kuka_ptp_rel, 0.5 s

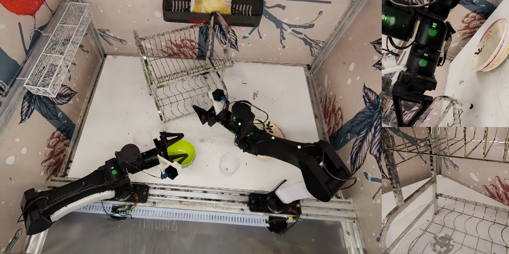R joints 43 83 39 38 -7 -1, 319 12 228, 64 76 -11, 76 -65 -1, 72. L joints -56 20 8 11 6 64, 135 74 214, 47 -88 -3, -41 -19 -89, 89. Camera -176 32 951, 47 2 -88, 7 -100 1

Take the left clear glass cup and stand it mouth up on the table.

R: PTP_REL {A1 -0.70, A2 -15.65, A3 -0.98, A4 -19.16, A5 -3.65, A6 16.53}
R: GRIP(31.3)
L: PTP_REL {A1 -8.27, A2 19.20, A3 1.17, A4 23.91, A5 -2.66, A6 11.16}
L: GRIP(90.4)
